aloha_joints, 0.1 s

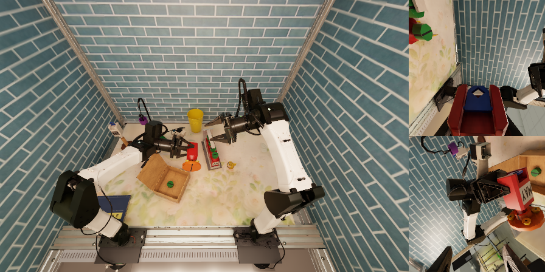R joints 13 98 121 -83 -61 59, 299 -88 398, 5 91 -41, -45 -35 -82, 61. L joints -24 95 70 -5 68 -65, 310 -4 264, -8 -98 -19, 5 -19 98, 46. Camera -58 -60 801, 64 -1 -77, -1 -100 1
[-0.415, 1.662, 1.219, -0.085, 1.194, -1.141, 0.48, 0.225, 1.717, 2.115, -1.443, -1.066, 1.035, 0.64]

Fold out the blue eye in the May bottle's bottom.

[-0.407, 1.664, 1.194, -0.018, 1.172, -0.764, 0.37, 0.237, 1.862, 2.230, -1.384, -1.224, 1.111, 0.63]
